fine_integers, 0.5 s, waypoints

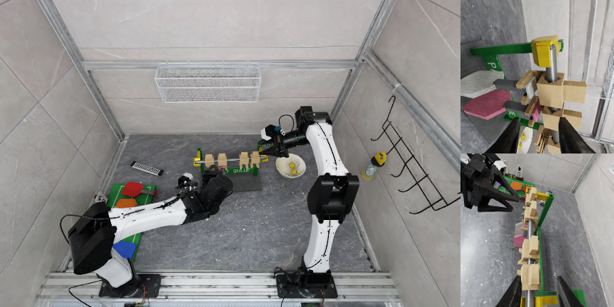R 408 -160 277, 8 87 -49, 97 6 25, 37. L 343 24 213, 94 2 -35, 35 -12 93, 42. Camera -128 -44 890, 64 0 -77, 0 -100 0
40774,-15983,27725,-14620,-17910,-11145,3719,34328,2416,21272,15651,14078,11140,4151

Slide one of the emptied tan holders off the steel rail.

40778,-15989,27728,-14620,-17914,-11150,3830,35965,-4922,22591,13496,13180,10844,4240
